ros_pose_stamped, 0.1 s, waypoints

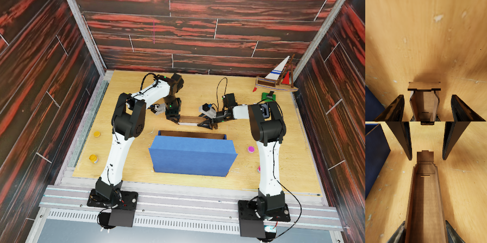R 419 -41 14, -1 89 -45, 100 1 0, 44. L 422 79 40, 0 -21 -98, 100 1 0, 59. Camera -159 16 883, 55 3 -84, 7 -100 1
right_pose: {position: {x: 0.4189, y: -0.0407, z: 0.0136}, orientation: {x: -0.600, y: -0.604, z: -0.368, w: 0.374}}
right_gripper: {position: 0.0439}
left_pose: {position: {x: 0.4222, y: 0.0794, z: 0.0399}, orientation: {x: 0.701, y: 0.705, z: -0.077, w: 0.074}}
left_gripper: {position: 0.0593}

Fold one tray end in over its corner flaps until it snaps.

right_pose: {position: {x: 0.4175, y: -0.0409, z: 0.0116}, orientation: {x: -0.601, y: -0.604, z: -0.366, w: 0.374}}
right_gripper: {position: 0.0410}
left_pose: {position: {x: 0.4191, y: 0.0768, z: 0.0272}, orientation: {x: 0.702, y: 0.704, z: -0.081, w: 0.071}}
left_gripper: {position: 0.0602}
